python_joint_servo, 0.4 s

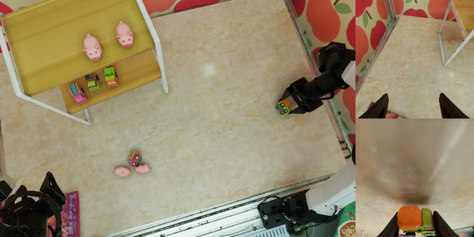R joints -26 120 84 -69 -16 48, 311 -402 31, -10 36 -93, -97 -23 2, 46. L joints 10 46 33 -22 1 0, 278 352 182, 81 14 -57, 18 -98 0, 70. Camera 235 -2 769, 18 -5 -98, -27 -96 0
right.servo_j([-0.458, 2.101, 1.460, -1.200, -0.279, 0.846])
right.gripper.move(0.046)
left.servo_j([0.176, 0.800, 0.576, -0.388, 0.009, -0.004])
left.gripper.move(0.070)

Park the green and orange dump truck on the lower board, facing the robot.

right.servo_j([-0.210, 1.996, 1.503, -1.041, 0.112, 0.955])
right.gripper.move(0.041)
